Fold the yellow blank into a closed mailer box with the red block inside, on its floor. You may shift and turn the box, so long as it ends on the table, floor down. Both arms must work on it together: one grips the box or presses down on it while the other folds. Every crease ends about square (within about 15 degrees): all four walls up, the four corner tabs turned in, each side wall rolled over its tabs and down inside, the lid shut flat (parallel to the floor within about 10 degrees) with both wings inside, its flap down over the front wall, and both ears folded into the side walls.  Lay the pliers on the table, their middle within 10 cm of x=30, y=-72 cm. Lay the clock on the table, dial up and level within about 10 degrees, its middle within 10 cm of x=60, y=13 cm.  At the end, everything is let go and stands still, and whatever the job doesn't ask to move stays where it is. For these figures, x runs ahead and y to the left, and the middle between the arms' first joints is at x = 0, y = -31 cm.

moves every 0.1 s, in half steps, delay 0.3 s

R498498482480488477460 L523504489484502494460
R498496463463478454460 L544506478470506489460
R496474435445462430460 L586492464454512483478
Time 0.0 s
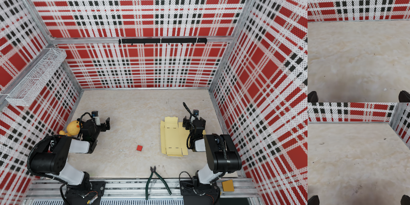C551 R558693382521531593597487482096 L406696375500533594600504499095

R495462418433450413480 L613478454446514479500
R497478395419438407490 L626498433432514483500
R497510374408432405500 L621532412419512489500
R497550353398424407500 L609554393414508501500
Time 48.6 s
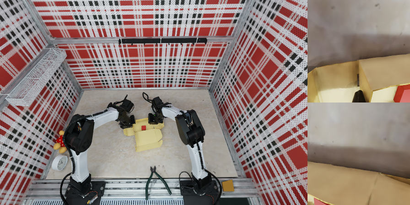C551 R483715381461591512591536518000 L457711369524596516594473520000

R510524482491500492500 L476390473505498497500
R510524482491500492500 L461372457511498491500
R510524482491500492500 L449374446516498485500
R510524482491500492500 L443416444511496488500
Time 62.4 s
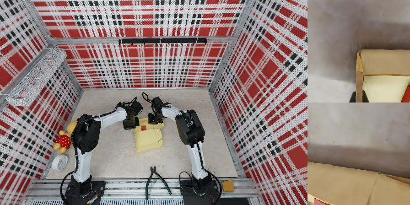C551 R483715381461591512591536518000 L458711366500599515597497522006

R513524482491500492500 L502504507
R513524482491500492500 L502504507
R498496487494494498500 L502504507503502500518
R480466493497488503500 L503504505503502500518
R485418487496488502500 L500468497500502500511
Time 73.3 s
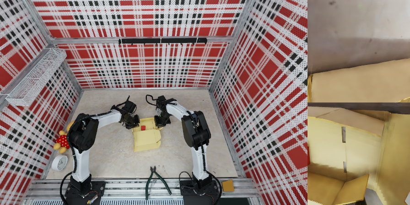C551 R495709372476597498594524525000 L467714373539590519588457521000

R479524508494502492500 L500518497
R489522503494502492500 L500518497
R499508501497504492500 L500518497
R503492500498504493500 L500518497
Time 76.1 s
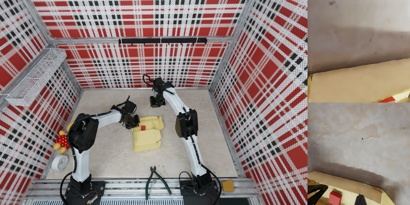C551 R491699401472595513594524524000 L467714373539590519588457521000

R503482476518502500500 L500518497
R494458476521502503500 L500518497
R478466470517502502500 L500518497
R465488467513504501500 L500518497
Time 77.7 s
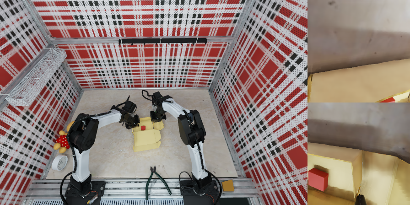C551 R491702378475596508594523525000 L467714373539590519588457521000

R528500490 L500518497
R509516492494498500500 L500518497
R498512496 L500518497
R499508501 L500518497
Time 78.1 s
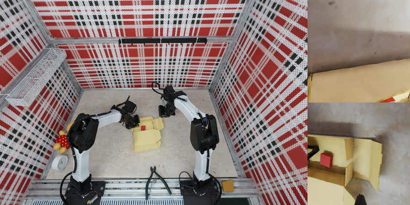C551 R503690378469594513594528522000 L467714373539590519588457521000

R497506503 L500518497
R499506504 L500518497
R499506504 L500518497
R499506504 L500518497
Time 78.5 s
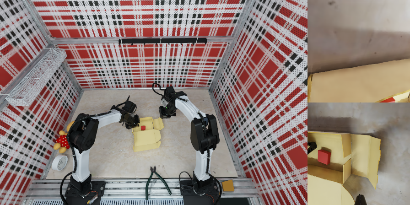C551 R503691377469594511593528522000 L467714373539590519588457521000

R499506504 L500518497
R499506504 L500518497
R499506504 L500518497
R499506504 L500518497
R499506504 L500518497
R499504501 L500518497
R499504501 L500518497
L500518497
L500518497
R500486482510506506500 L500518497
R499470465522512511500 L500518497
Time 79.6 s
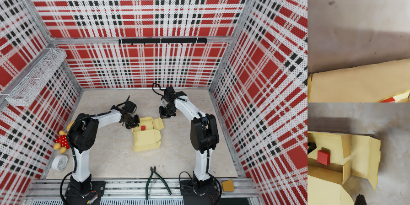C551 R503691377469594511593528522000 L467714373539590519588457521000

R505462408526518515500 L500518497
R503440377537522519500 L500518497
R505442368537522519500 L500518497
R509454379531522517500 L500518497
R507476417522516511500 L500518497
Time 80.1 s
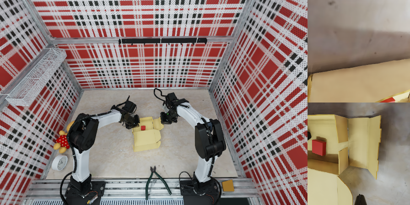C551 R504692361466593516593531519000 L467714373539590519588457521000

R506496439512512505500 L500518497
R504500474507510501500 L500518497
R505498494506508500500 L500518497
R505492507508508500500 L500518497
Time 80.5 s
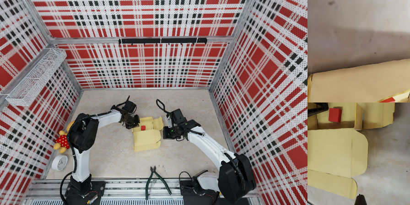C551 R505687341460587527591536519000 L467714373539590519588457521000

R505490507508506500500 L500518497
R505490507508506500500 L500518497
R505490507507506501500 L500518497
R503492505507504501500 L500518497
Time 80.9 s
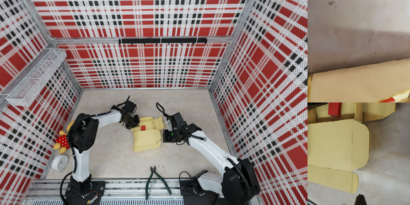C551 R505688340461588527592535518000 L467714373539590519588457521000

R503494503 L500518497
L500518497
L500518497
L500518497
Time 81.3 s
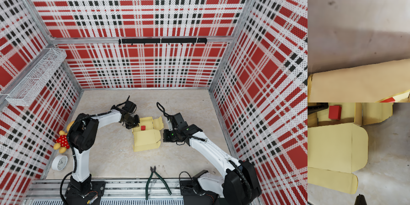C551 R506687341461587531592535517000 L467714373539590519588457521000

L500518497
R502522489468480506500 L497522495495502503500
R506542478437460511500 L494526492493502505500
R492574479433464512500 L494526489492502506500
R470588471444472515500 L492528488492500506500
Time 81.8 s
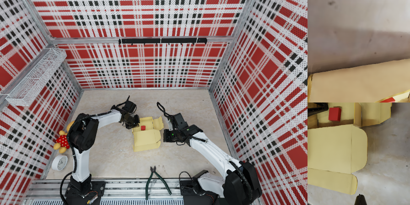C551 R506687341461587530592535518000 L467714373539590519588457521000

R463556457467480513500 L492528488492500506500
R467526468482488508500 L492528488492500506500
R475504483492494506500 L492528488492500506500
R477502490493500502500 L492528488492500506500
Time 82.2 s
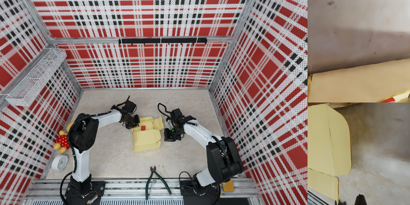C551 R505702339458591498589542515000 L467714373539590519588457520000

R483496493494502492500 L492528488492500506500
R486490495493504481500 L492528488492500506500
R484484499497504473500 L492528488492500506500
R485484502498504469500 L492528488492500506500
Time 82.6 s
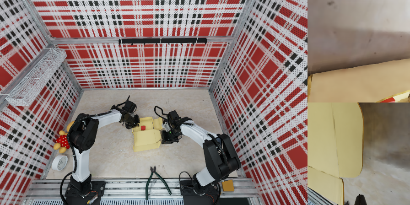C551 R502702337457590496589543517000 L467714373539590519588457520000

R494492498496502472500 L492528488492500506500
R501498496494502476500 L492528488492500506500
R505504494493504481500 L492528488492500506500
R502506491492502482500 L492528488492500506500
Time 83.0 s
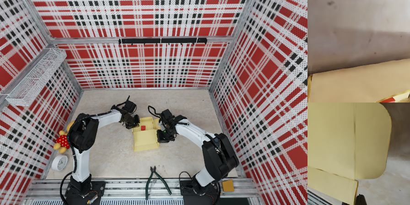C551 R497699338467594500593532520000 L467714373539590519588457520000

R501504487492500488500 L492528488492500506500
R502502489493498493500 L492528488492500506500
R508494488490492505500 L492528488492500506500
R512488487488486513500 L492528488492500506500
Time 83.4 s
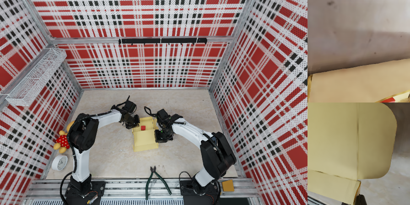C551 R496700338474596500595526520000 L467714373539590519588457520000

R536474513489484546500 L492528488492500506500
R563462540490484577500 L492528488492500506500
R563498586491492583500 L492528488492500506500
R535538614492494581500 L492528488492500506500
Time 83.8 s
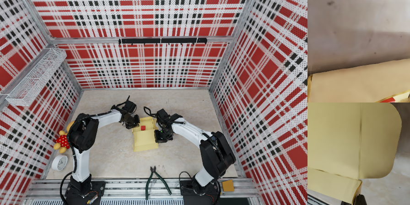C551 R497699339468595497592532522000 L467714373539590519588457520000

R469566583488492562500 L492528488492500506500
R427562552489494546500 L492528488492500506500
R426518514497494530500 L492528488492500506500
R442496502498496520500 L492528488492500506500
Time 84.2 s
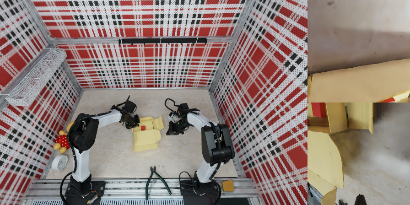C551 R510705356439579494578561512000 L467714373539590519588457520000

R466490499497500513500 L492528488492500506500
R476488494495500509500 L492528488492500506500
R485476492493502502500 L492528488492500506500
R491464489493502493500 L492528488492500506500
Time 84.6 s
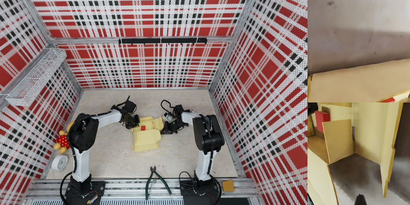C551 R501707358433574493572567516000 L467714373539590519588457520000

R494454492496504478500 L492528488492500506500
R496448496501504463500 L492528488492500506500
R491458495500504455500 L492528488492500506500
R491474489497506449500 L492528488492500506500
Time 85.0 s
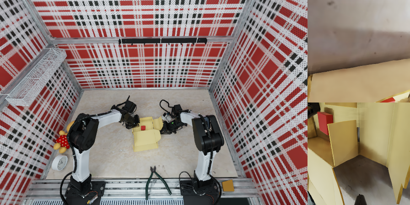C551 R499705357435576492575565515000 L467714373539590519588457520000

R489484488496506453500 L492528488492500506500
R489486488496506459500 L492528488492500506500
R492486491497504470500 L492528488492500506500
R497490492496504478500 L492528488492500506500
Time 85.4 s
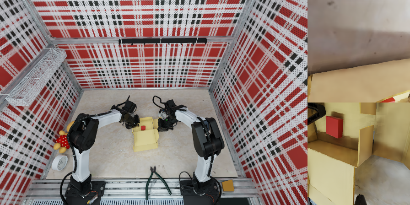C551 R494700358453588496586547519000 L467714373539590519588457520000

R501500490495504482500 L492528488492500506500
R499504489493502483500 L492528488492500506500
R498504487492500491500 L492528488492500506500
R497500489491498495500 L492528488492500506500
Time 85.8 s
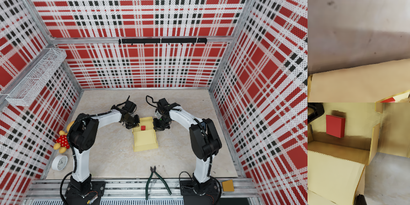C551 R492699357464593499591536519000 L467714373539590519588457520000

R514498494492498500500 L492528488492500506500
R525494499492496503500 L492528488492500506500
R547486526497500497500 L492528488492500506500
R565474550504502493500 L492528488492500506500
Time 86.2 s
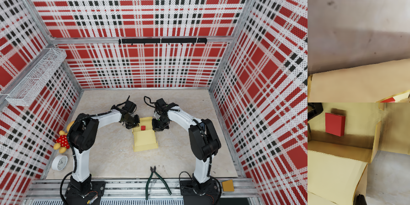C551 R491699356466594499592533520000 L467714373539590519588457520000

R556462582514506494500 L492528488492500506500
R541462598521508495500 L492528488492500506500
R527482575514506494500 L492528488492500506500
R520498550507504495500 L492528488492500506500
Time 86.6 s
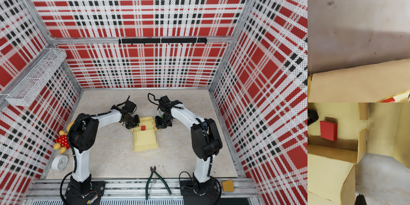C551 R498694364467594505593532518000 L467714373539590519588457520000

R514508523 L492528488492500506500
R509510514 L492528488492500506500
R506508511 L492528488492500506500
R505508510 L492528488492500506500
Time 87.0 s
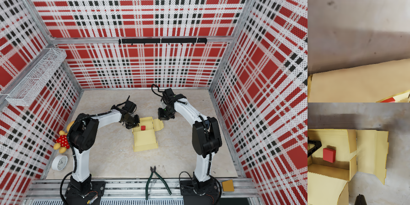C551 R501690374468594514594529517000 L467714373539590519588457520000

R505508510 L492528488492500506500
R505508510 L492528488492500506500
R506508505 L492528488492500506500
R504504501 L492528488492500506500
L492528488492500506500
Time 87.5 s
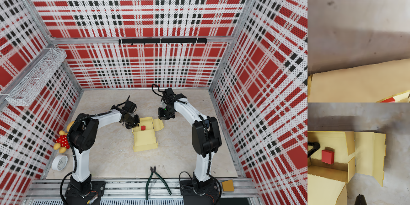C551 R501691375469594514594529518000 L467714373539590519588457520000

R501500496 L492528488492500506500
R500502494 L492528488492500506500
R500502494 L492528488492500506500
R501502496 L492528488492500506500
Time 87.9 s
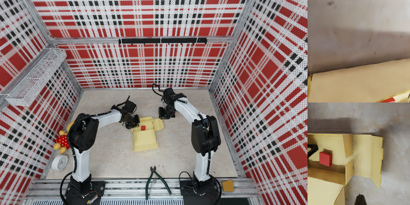C551 R502691376469594514594529518000 L467714373539590519588457520000

L492528488492500506500
L492528488492500506500
L492528488492500506500
L492528488492500506500
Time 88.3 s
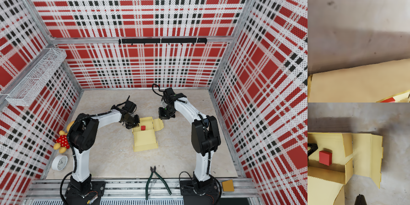C551 R502691375469594513594528518000 L467714373539590519588457520000

R500510518506500514536 L492528488492500506500
R499520537514500529536 L492528488492500506500
R514548547516504539523 L492528488492500506500
R523564550518506543500 L492528488492500506500
R504566538516504533500 L492528488492500506500
R480566525512502519500 L492528488492500506500
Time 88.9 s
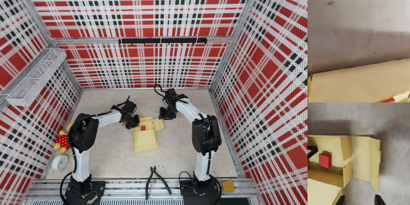C551 R506697378460590515591538515036 L467714373539590519588457520000

R464552511509498511500 L492528488492500506500
R457540497505496507500 L492528488492500506500
R469520496503496505500 L492528488492500506500
R480508501503498505500 L492528488492500506500
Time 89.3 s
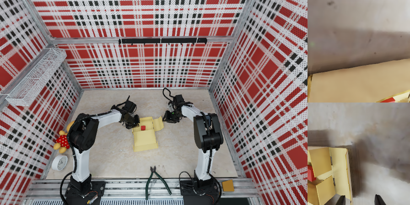C551 R507708380454587518589545513036 L467714373539590519588457520000

R487502502 L492528488492500506500
R489502501 L492528488492500506500
R490504499 L492528488492500506500
R490504499 L492528488492500506500
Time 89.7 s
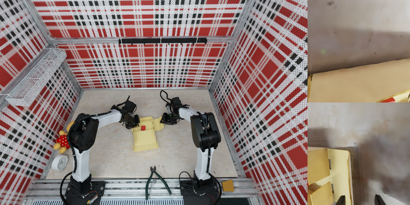C551 R505709380453586518588545514036 L467714373539590519588457520000

R491504498 L492528488492500506500
R493504496 L492528488492500506500
R494502498 L492528488492500506500
L492528488492500506500
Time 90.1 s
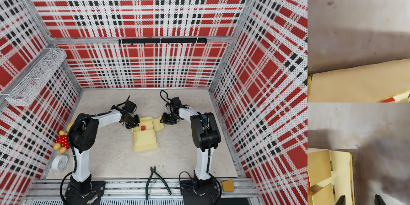C551 R505709380452586519588546514036 L467714373539590519588457520000

L492528488492500506500
L492528488492500506500
L492528488492500506500
R500500500500500500464 L492528488492500506500
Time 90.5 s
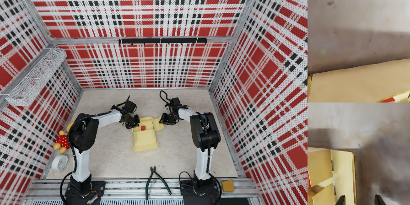C551 R504709380451585518587547514036 L467714373539590519588457520000

R500500500500500500464 L492528488492500506500
R501500501500500500486 L492528488492500506500
R506502502 L489528485491500508500
R506502502 L488530484491500508500
R504500501 L489530482491500508500
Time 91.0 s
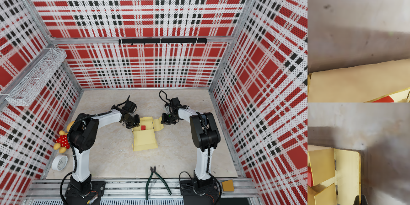C551 R503709380450585518587548516002 L467713373540590520588457520000

R506500502 L488530484491500508500
R504500501 L489530482491500508500
L488530484491500508500
L488530484491500508500
R511496499501506474499 L488530484491500508500
R521490497501510450499 L488530484491500508500
R520476496504512426499 L488530484491500508500
R519462493508512413499 L489530482491500508500
R511454491510512410499 L489530482491500508500
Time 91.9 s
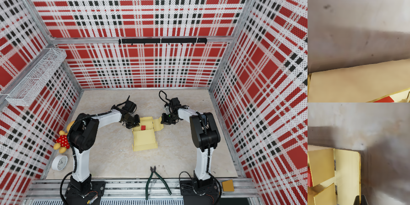C551 R503710380456588519590541516002 L467713373540590520588457520000

R508454491510512410499 L488530484491500508500
R498466493509510417499 L488530484491500508500
R494474495511508424499 L489528482491500508500
R490488496510506447499 L488528481491500508500
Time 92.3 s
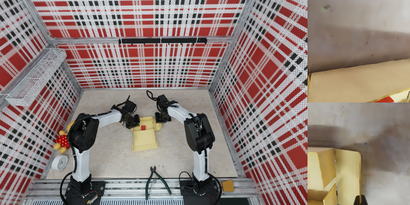C551 R498705379499597526598496519002 L467714373540590520588457520000

R486496498506502466499 L488528481491500508500
R493500499502502483499 L489528482491500508500
R497500500501502493499 L488528481491500508500
L489528482491500508500
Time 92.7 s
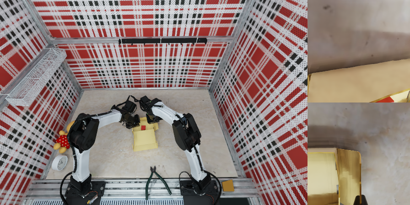C551 R495704378524592530593470518002 L467714373540590520588457520000

L489528482491500508500
L489528482491500508500
L489528482491500508500
L488528484491500508500
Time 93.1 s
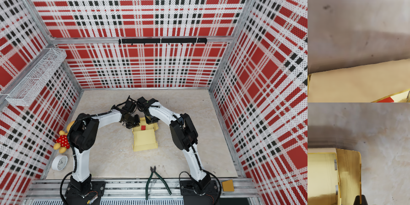C551 R495705378527591530593467518002 L467714373540590520588457520000

L489528482491500508500
R499500501500502500540 L488528481491500508500
R499500501500502500540 L488528481491500508500
R500500500500500500532 L486528482491500508500
R501496499500498500508 L489528482491500508500
R500494500 L488528481491500508500
R501494499 L489528482491500508500
R501494499 L489528482491500508500
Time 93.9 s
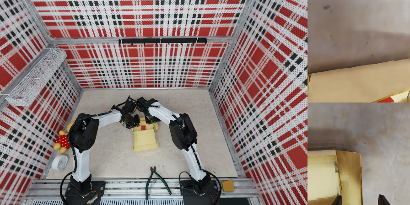C551 R494705379527591530593467515047 L467714373540590520588457520000

R500494500 L488528481491500508500
R482490500488496529500 L488528481491500508500
R463486499475494561500 L488528481491500508500
R456490504476494578500 L486528482491500508500
R461488511487496584500 L488528481491500508500
R457492500492496576500 L488528481491500508500
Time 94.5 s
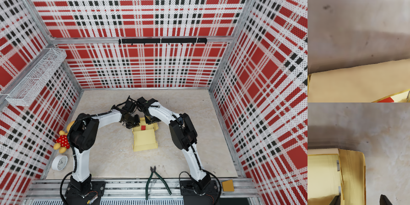C551 R492706378520595525595475518048 L467714373540590520588457520000

R446496492493494568500 L489528482491500508500
R436496494495496557500 L488528481491500508500
R434498490494496548500 L489528482491500508500
R439488491496498537500 L486528482491500508500
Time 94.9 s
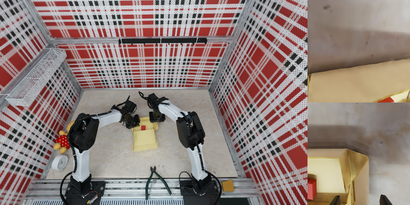C551 R492707379489598516599508515048 L467714373540590520588457520000

R440482492497498530500 L489528482491500508500
R458478493498500520500 L488528481491500508500
R471478490498498511500 L488528481491500508500
R491460489500498494500 L489528482491500508500
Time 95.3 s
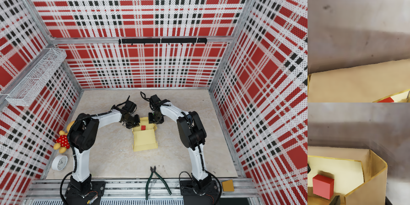C551 R486708377475596513596523515048 L467714373540590520588457520000

R505442486499498477500 L489528482491500508500
R507422493504498471500 L488528481491500508500
R512418495505498470500 L486528482491500508500
R541450499503500470500 L489528482491500508500
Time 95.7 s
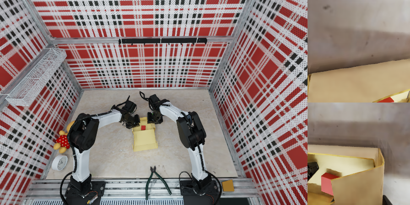C551 R484705377477596513596521516048 L467714373540590520588457520000

R568480502501500472500 L489528482491500508500
R564524501497502476500 L488528481491500508500
R551544503499502480500 L488528481491500508500
R524554500499502486500 L489528482491500508500
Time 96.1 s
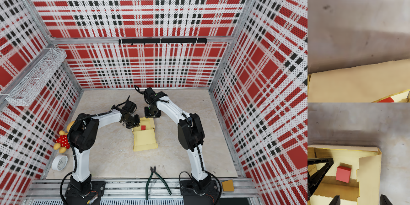C551 R486693379489598519598508518048 L467714373540590520588457520000

R497554500500500492500 L489528482491500508500
R482552502 L488528481491500508500
R477558501 L488528481491500508500
R480564496 L488528481491500508500
